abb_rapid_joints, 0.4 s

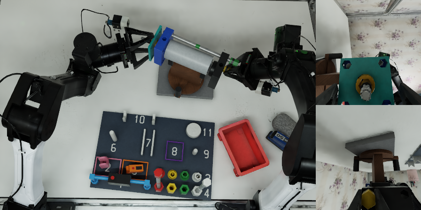R joints -6 107 78 -46 -42 115, 403 -235 123, 28 65 -71, -91 41 1, 17. L joints -18 132 73 61 56 -92, 467 -2 157, 27 -96 4, -3 3 100, 90. Camera -23 -23 990, 34 0 -94, 1 -100 1
T_ROB_R: MoveAbsJ [-5.7,107.3,78.4,-45.7,-41.9,114.5], vmax, fine, tool0;
T_ROB_R: g_MoveTo 16.8;
T_ROB_L: MoveAbsJ [-18.4,131.7,72.8,61.5,55.9,-91.7], vmax, fine, tool0;
T_ROB_L: g_MoveTo 89.6;

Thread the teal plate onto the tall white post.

T_ROB_R: g_MoveTo 0.0;
T_ROB_L: MoveAbsJ [-19.0,132.1,73.9,59.2,55.3,-91.6], vmax, fine, tool0;
T_ROB_L: g_MoveTo 90.0;
